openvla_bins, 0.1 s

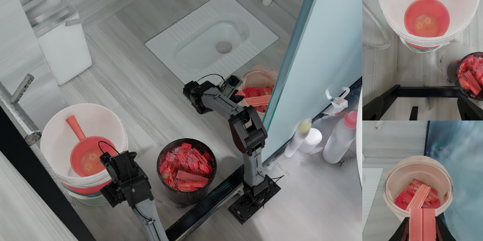R 219 -96 1740, 80 -25 55, 55 69 -48, 32. L -191 200 1440, -33 9 94, 75 -59 31, 92. Camera 1874, 0 -47 -89

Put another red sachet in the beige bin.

138 122 131 130 133 132 58 128 128 128 128 128 128 255
